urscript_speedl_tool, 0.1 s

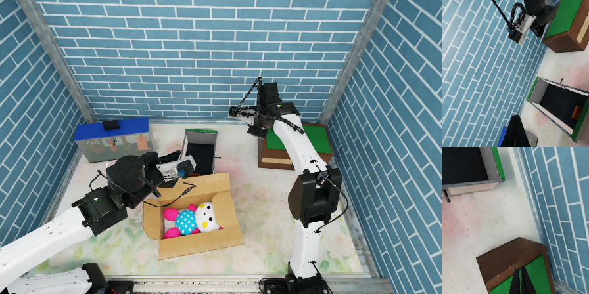R 132 645 643, -20 79 58, 31 -50 80, 0. L -114 544 425, 48 19 86, 40 82 -41, 0. Camera 875, 2 77 64, 100 -2 0

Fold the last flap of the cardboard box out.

speedl(in_tool([-0.102, 0.089, 0.027, -0.14, -0.13, -0.17]), a=5) # right
rq_move(255) # right
speedl(in_tool([0.092, 0.062, -0.030, -0.23, 0.32, 0.22]), a=5) # left
rq_move(255) # left
